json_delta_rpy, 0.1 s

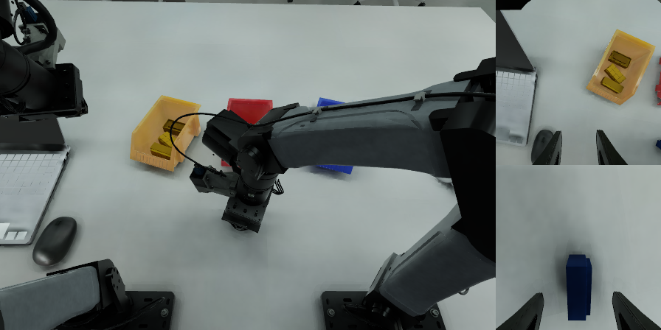R 181 7 45, 4 16 -99, 95 -31 -1, 68. L 271 291 240, 49 7 -87, 14 -99 -1, 36. Camera -77 1 567, 58 0 -81, 0 -100 0

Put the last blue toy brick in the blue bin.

{"right": {"position": {"x": 1.3, "y": 1.2, "z": -6.9}, "rotation": {"roll": -0.2, "pitch": -0.2, "yaw": -0.5}, "grip": 0.54}}
